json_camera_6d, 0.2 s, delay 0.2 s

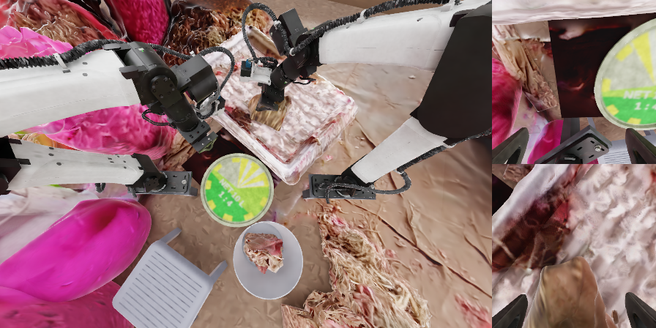R 47 -232 546, -50 12 86, 10 -98 20, 93. L -144 -84 490, 4 26 96, 69 69 -22, 94. Camera 896, -2 -27 -96
{"right": {"position": [0.047, -0.232, 0.546], "rotation": [-0.863, -0.180, -0.471, 0.096, -0.976, 0.196], "gripper": 0.093}, "left": {"position": [-0.144, -0.084, 0.490], "rotation": [0.720, -0.677, 0.154, 0.693, 0.688, -0.215], "gripper": 0.094}}

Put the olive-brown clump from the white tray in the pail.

{"right": {"position": [0.028, -0.223, 0.589], "rotation": [-0.902, -0.169, -0.397, 0.068, -0.964, 0.256], "gripper": 0.094}, "left": {"position": [-0.144, -0.084, 0.490], "rotation": [0.720, -0.677, 0.155, 0.693, 0.688, -0.215], "gripper": 0.094}}
